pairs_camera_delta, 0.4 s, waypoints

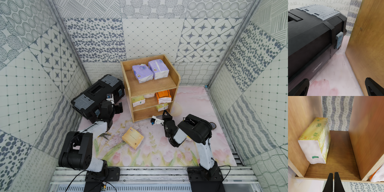R 160 119 945, -3 -72 69, -1 -69 -73, 0. L -216 58 923, 2 -42 91, 100 -6 -5, 91. Camera 900, 0 -64 -77

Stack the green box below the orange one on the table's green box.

R: position x=-15 y=-44 z=+49 rotation rx=-2.1 ry=-0.6 rz=-1.7 | L: position x=+0 y=+0 z=+0 rotation rx=-0.5 ry=-0.2 rz=+0.0
